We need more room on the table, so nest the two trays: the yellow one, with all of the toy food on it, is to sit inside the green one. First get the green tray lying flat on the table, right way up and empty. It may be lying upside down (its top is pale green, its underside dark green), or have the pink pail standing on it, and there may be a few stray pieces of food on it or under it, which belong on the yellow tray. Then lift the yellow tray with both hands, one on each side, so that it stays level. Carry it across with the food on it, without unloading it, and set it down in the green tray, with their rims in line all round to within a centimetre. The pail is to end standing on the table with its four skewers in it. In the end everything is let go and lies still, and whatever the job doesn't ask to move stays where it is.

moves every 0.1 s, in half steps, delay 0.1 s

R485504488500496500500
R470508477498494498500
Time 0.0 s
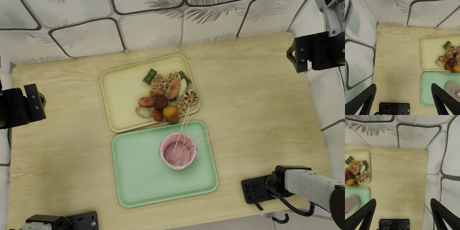C574 R576623323491587548598498521094 L421625291489588546597500523094

R448512459496490498500
R439508446498490498500
R442506440500492498500
R446508436498494496500
R448514436496496496500
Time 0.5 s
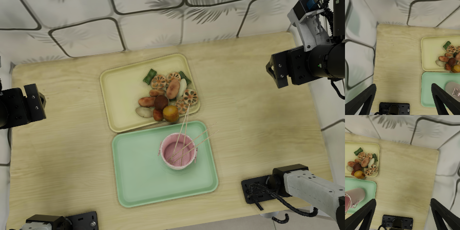C574 R563625316486588545594498533094 L421625291489588546597500523094

R448518436494496495500
R450520437493498493500
R452518437493498493500
R454518437493500493500
R458520437495500493500
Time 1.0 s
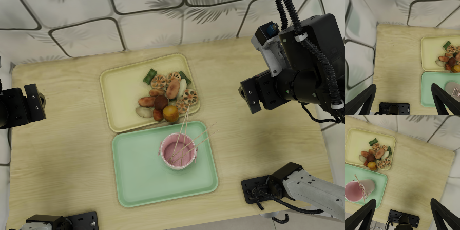C574 R547628304481589541589498545094 L421625291489588546597500523094

R460520438495502491500
R460520442495502491500
R459520444495502491500
R459524450495502489500
R457526451495500489500
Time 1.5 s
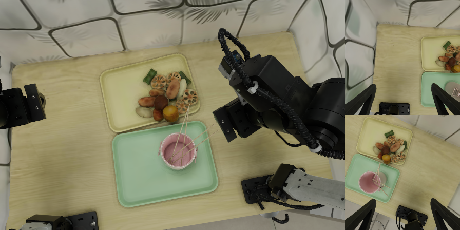C574 R533631291478591536584498554094 L421625291489588546597500523094

R457526451497498490500
R455526451497498490500
R454526453497496490500
R452528455497490490482
R450526455497482492482
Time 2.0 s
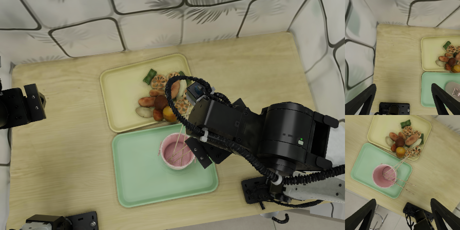C574 R521637279480593530578497563090 L421625291489588546597500523094

R455520465499482494491
R451522463494476495482
R446528456492470495482
R454522461492472497490
R452530457490466497481
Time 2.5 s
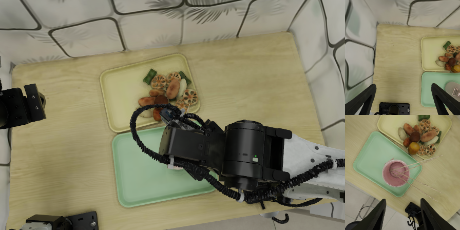C574 R512643271482595524568495573059 L421625291489588546597500523094

R452538457488460497482
R465532464490468497491
R471546469490474495493
R476550476492480495493
R476554477494484495500
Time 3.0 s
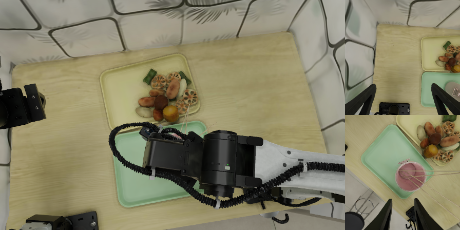C574 R505649266480597516554498584036 L421625291489588546597500523094

R480544480494486497500
R483536484496490500500
R489530491498494500500
R493530491
R495530491
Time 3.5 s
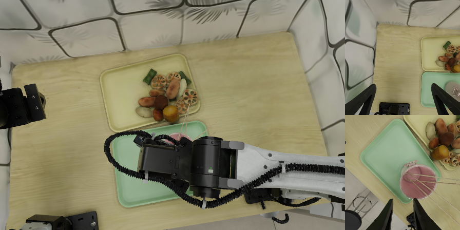C574 R502656264480597513550499586035 L421625291489588546597500523094

R495528493
R497526494
R497526494
R497526494
R499520494
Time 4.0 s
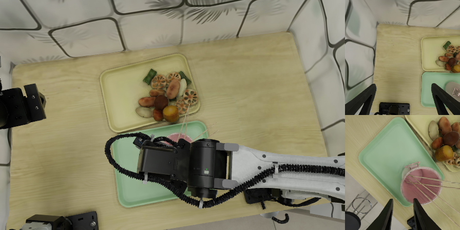C574 R501660264479597513550499587035 L421625291489588546597500523094

R499516494
R501512494
R503512492498496496500
R505512492498496496500
R505512492496496496500
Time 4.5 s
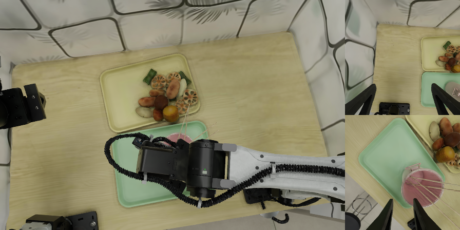C574 R500660264479597513550499587035 L421625291489588546597500523094

R505512492496496496500
R505510492498496496500
R505510494498496496500
R505510494498496496500
R505510494498496496500
R505510494498496496500
R505510494498496496500
R505508494
R503506494
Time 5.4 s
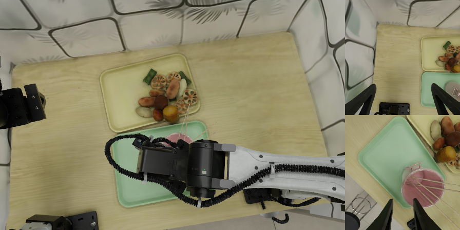C574 R501661263479597513549499587035 L421625291489588546597500523094

R502504496
R502504496
R502504496
R502504496
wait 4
R498516498
R498532500498500498500
R496542502
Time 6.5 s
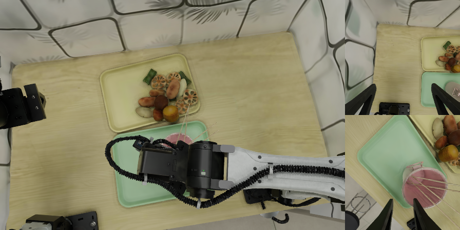C574 R501663263480597512548499588035 L421625291489588546597500523094

R492540503
R490530503
R489516505
R489510505
R491512505
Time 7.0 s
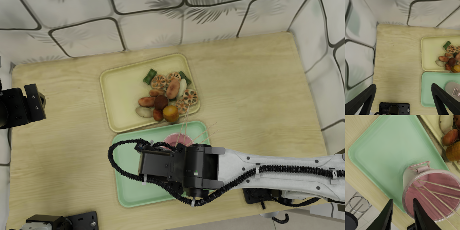C574 R501670262482598511548499588035 L421625291489588546597500523094

R493516505
R495518506
R495518506
R495512506
R496508504
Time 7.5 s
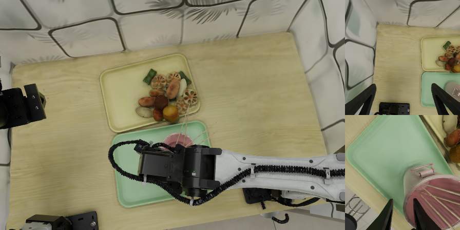C574 R500673263481598511547499588035 L421625291489588546597500523094

R496502504
R498502504500502500494
R500502504500502500494
R500502504500502500488
R500502504500502500488
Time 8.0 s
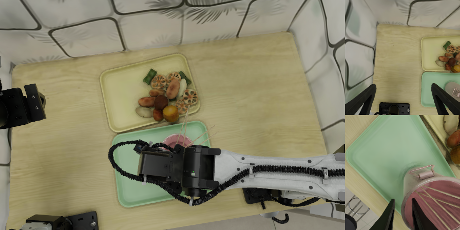C574 R500674263481597511547499588027 L421625291489588546597500523094

R500502504500502500488
R500502504500502500489
R500500504500502500491
R502500502500502498494
R502500502500502498494
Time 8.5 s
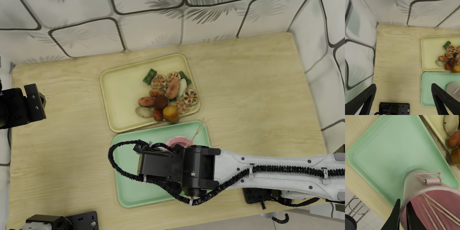C574 R500674263480597511547499588010 L421625291489588546597500523094

R502500502500502498495
R502500502500502498504
hold
hold
hold
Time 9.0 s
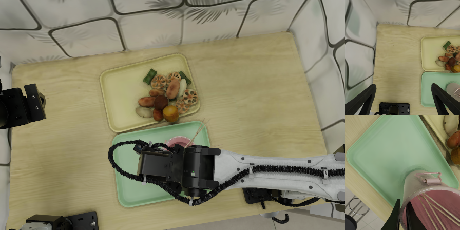C574 R500674263480597511547499588010 L421625291489588546597500523094

hold
R502478500
R500454500500500500500
R513430509
R528408519500504504500
R557424534500506502500
R578440546502508504500
R578456544502506504500
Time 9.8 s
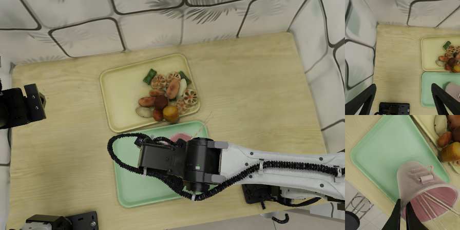C574 R502666266481598511550500587009 L421625291489588546597500523094

R588474541502504500500
R589488539500502498500
R581490536500502500500
R581486536500502502500
R581484536502502502500
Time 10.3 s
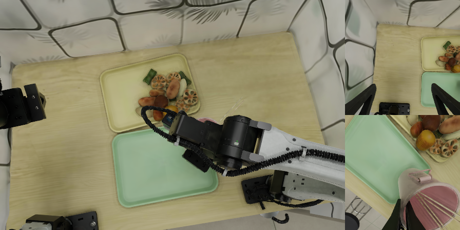C574 R517663276482597513556499583009 L421625291489588546597500523094

R577486534
R579488534502500500500
R581490534500498502500
R575492530500498502500
R576492528500498502500
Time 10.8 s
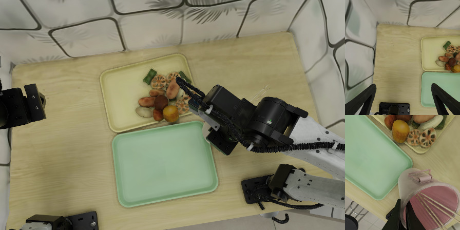C574 R531663286483597515562499578009 L421625291489588546597500523094

R576492526500496502500
R570492525
R572492525502494502500
R572492525502494502500
R568492523502494502500
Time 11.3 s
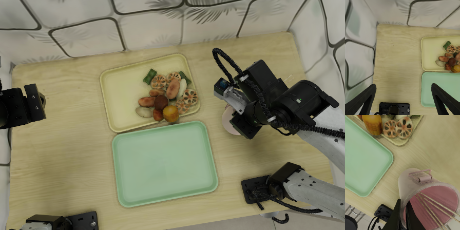C574 R546663295484598515567500574009 L421625291489588546597500523094

R568490523502494502500
R566490525502494504500
R560490524502494504500
R556498526502494504500
R548502527504492504500
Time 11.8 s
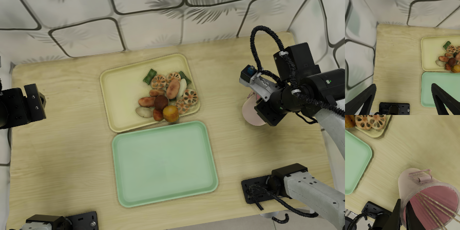C574 R561664302485598515571500570009 L421625291489588546597500523094

R536500524504492504500
R518510516506490505500
R505516513508490505500
R501522510508492505500
R499514508508496505500
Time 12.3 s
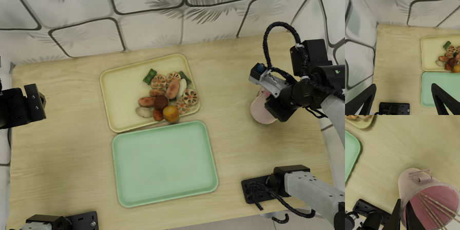C574 R568668304486598512570502572009 L421625291489588546597500523094

R499510510508496505500
R497508510510498505500
R497512510508498505500
R497512508507498507500
R497516508508498505500
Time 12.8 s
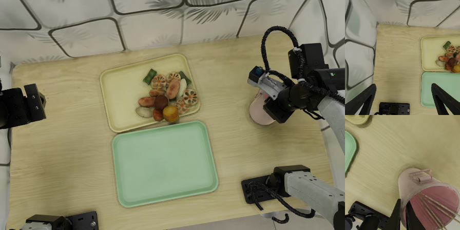C574 R568671304485598512569501572009 L421625291489588546597500523094

R497520508508498505500
R499520508506498505500
R499518508506500503500
R503516506
R503514506
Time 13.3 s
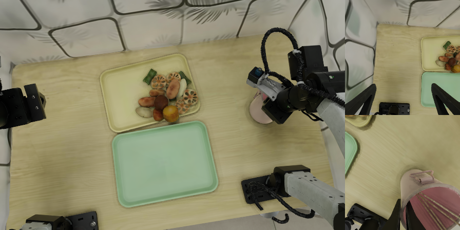C574 R567672305483598514569502573009 L421625291489588546597500523094

R504512504
R506510503
R506508503
R506508503
R506508503
R506508503
R506508503
R506508503
R506508501
R506508501
R504508500
R504508500
R506508501502500500524
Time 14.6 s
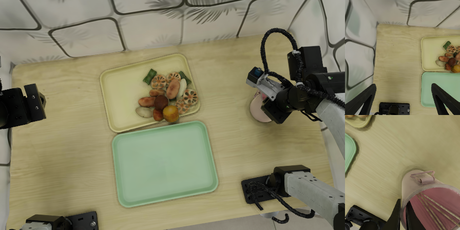C574 R567673305483597515569501573009 L421625291489588546597500523094

R506508501502500500524
R504502500502500500514
R502494504
R502494504
R502494502
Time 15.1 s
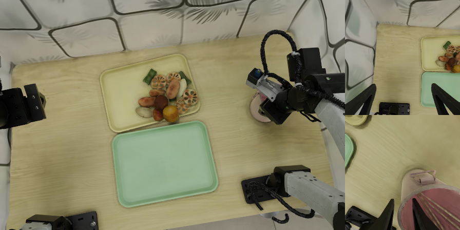C574 R568675305483598514569502572031 L421625291489588546597500523094

R504470500 L507512507499500494500
R506448497 L513526511495502489500
R504420498 L526548525490504479488
R502400496 L537564536489504471488
R501420490 L531552533493502473494
R479452492487506507500 L537552536493502471492
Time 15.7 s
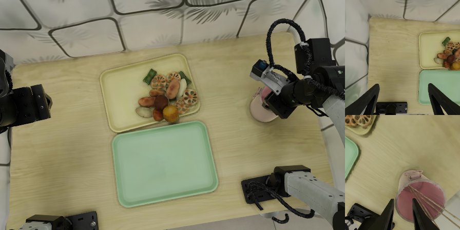C574 R568665308483597518569499572031 L423633293496592540598495521083

R454478499477512512500 L540550540495502467492
R451484503478514514500 L535544536495502471495
R437488512480518518500 L535550536493502469491
R428488517480522522500 L536550538493502467491
R425488523480522522500 L535548534493502469495
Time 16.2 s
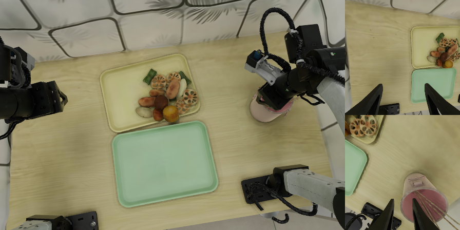C574 R562665310480598508573510567031 L429643298511594533596481520069

R419492528479524524500 L539554536491502467492
R414490532479526524500 L543554536491502467492
R418488534484524522500 L539548534493502469495
R414488538483524524500 L539552534491502467491
R412488539481526526500 L541554534491502465491
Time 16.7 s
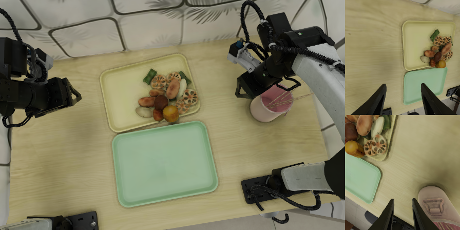C574 R549669316472596495579526555031 L435654304527593526593468520057

R416486538483524524500 L537550532491502467495
R412488539483524526505 L539552530489502467491
R408488539481526526505 L541552532489502465492
R414486538483524526500 L537548528491502467500
R412494537479524528500 L532554523491502469495
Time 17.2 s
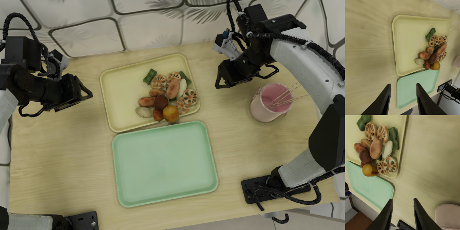C574 R535672323461591488583541539036 L441665310542589519587454521043

R412498537477526528500 L528556519493502471495
R422494532481522526500 L523544514494500475500
R437506524488514521500 L519544510496500481500
R452510515494508516500 L513540507499500488500
R460514514499504512500 L511540507499500490500
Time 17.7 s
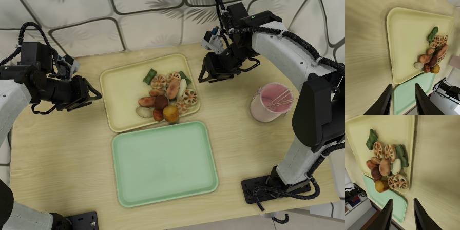C574 R525678328451585483582552522036 L444676312552584516581446522039

R467510507499502510500 L510532505497500492500
R476512502499502510500 L510528503497500492500
R481514494497500508500 L508524501497498492500
R483516492497500508500 L508524497497498492500
R484514494497500506500 L508524497495500491500
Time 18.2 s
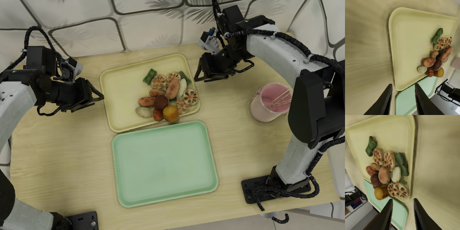C574 R522682330449584485582554521036 L444681313552584517581445521039

R484512494497500506500 L508522497495500491500
R484510494497498506500 L508522497495500491500
R485512492495498506500 L509522495495500491500
R485508490495498506500 L509518495495500493500
R485504490495498506500 L509514495495500493500
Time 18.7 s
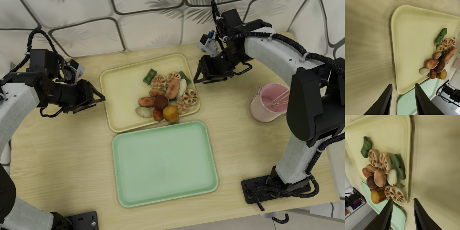C574 R522686331448584485582554521036 L444684314552584517581445521039

R485498488497498506500 L509510495495500493500
R485496490497498506500 L507508493495500493500
R485494488495498506500 L507508493495500493500
R485492490495498506500 L507510491495500493500
R485492490495498506500 L507508491495500493500
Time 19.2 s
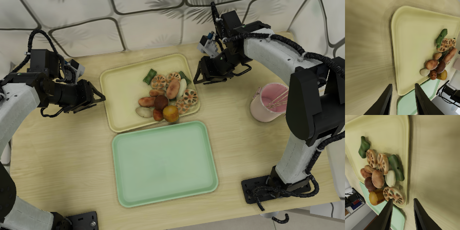C574 R522687331448584485582554521036 L444684314552583517581445521039

R485492490495498506500 L507508493495500493500
R485492490495498506500 L509506493495500493500
R485492490495498506500 L507506493495500493500
R487492493497498506500 L509506493495500493500
R490492497 L507506493495500493500
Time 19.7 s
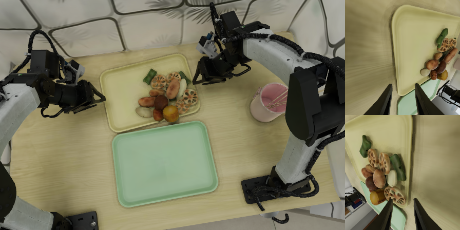C574 R521687330447584484581555521036 L444685314552584517581445521039

R496494500 L507506493495500493500
R498494500 L507506493495500493500
R498496500 L509506493495500493500
R498496500 L507506493495500493500
R498496500 L507506493495500493500
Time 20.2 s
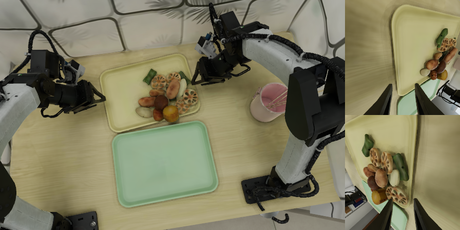C574 R520686330446583484580556521036 L445685314553583517581445521039

R498496500 L507506495495500493500
R500496500 L507506495495500493500
R500496500 L507506495495500493500
L505504494494500495500
L505504494494498495500
L505504494494498495500
L505504494494498495500
L505504494494500495500
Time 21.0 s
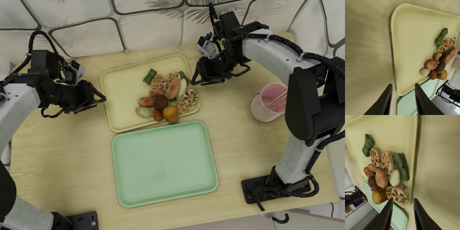C574 R520686330446583483580556521036 L445685314553583517580444521039

L505504494494500495500
L505504494496500496500
L505502494
L505502494
L502502496
L502502496
L504502496
L502502496
L502502496
L502502496
L502502496
L502502496
L502502496
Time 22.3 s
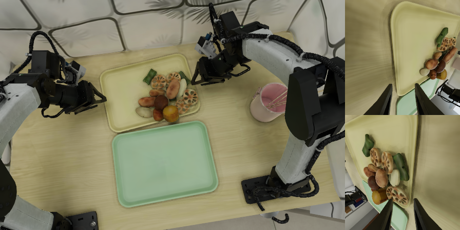C574 R520686330446583483580556521036 L445685313554583516580444522039

L500502496
hold
hold
hold
R500510502 L498514498
R500522502 L500528498496498500500
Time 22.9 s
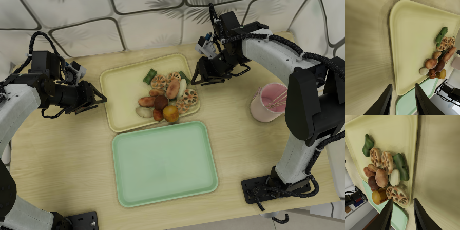C574 R520686330446583483580556521036 L445685313555582516579443522039

R498534502 L500538498
R500546500 L500540502
R502550502 L497534506
R504554502 L495528510
R504548502 L495518510
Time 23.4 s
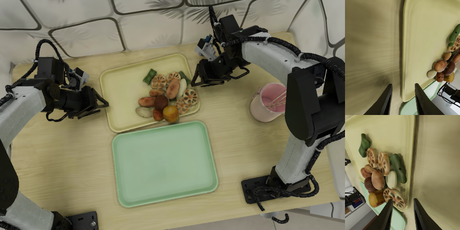C574 R520689329446583485580556522036 L445693311555583513579444524039

R500546498494500497493 L499514510506500501493
R496544496494500497493 L503518508504500502493
R496540496494500497494 L503518506502500502493
R497542494494500497491 L506520505500500502489
R497542494494500497492 L506522503500500504491
